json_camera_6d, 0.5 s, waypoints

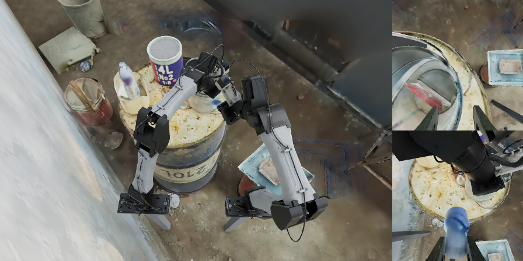R 92 -84 808, -46 -18 87, 78 -54 30, 25. L 85 -182 1017, 42 2 91, 69 64 -33, 42. Camera 1861, 0 -47 -88
{"right": {"position": [0.092, -0.084, 0.808], "rotation": [-0.419, -0.819, -0.392, 0.784, -0.544, 0.300], "gripper": 0.025}, "left": {"position": [0.085, -0.182, 1.017], "rotation": [0.588, -0.767, -0.255, 0.694, 0.641, -0.329], "gripper": 0.042}}

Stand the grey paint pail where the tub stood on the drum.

{"right": {"position": [0.092, -0.084, 0.808], "rotation": [-0.419, -0.819, -0.392, 0.784, -0.544, 0.300], "gripper": 0.000}, "left": {"position": [0.106, -0.179, 1.056], "rotation": [0.579, -0.776, -0.248, 0.706, 0.630, -0.322], "gripper": 0.042}}
